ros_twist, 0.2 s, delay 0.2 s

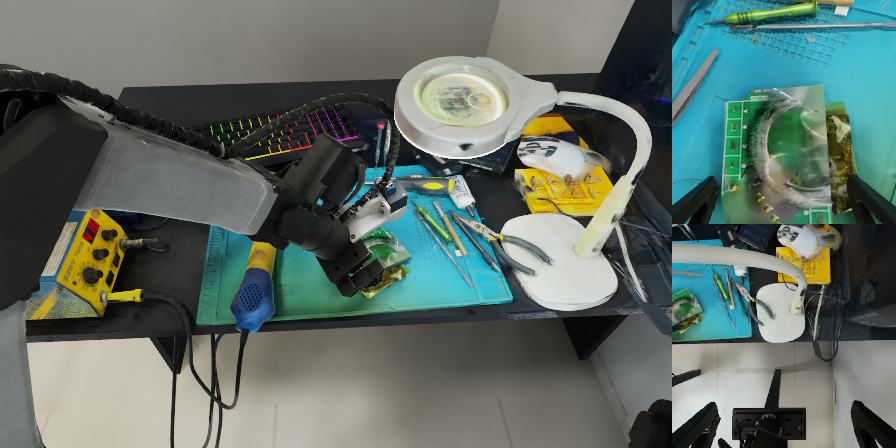R 185 -352 316, 48 -1 -88, 0 -100 1, 93. L 320 -36 30, 33 -45 -83, -89 -44 -12, 93. Camera -84 10 551, 67 -2 -74, -4 -100 0

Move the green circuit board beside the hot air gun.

right_twist: {linear: {x: 0.000, y: 0.000, z: 0.000}, angular: {x: 0.00, y: 0.00, z: 0.00}}
right_gripper: {position: 0.093}
left_twist: {linear: {x: 0.000, y: 0.000, z: 0.000}, angular: {x: 0.00, y: -0.01, z: 0.01}}
left_gripper: {position: 0.093}
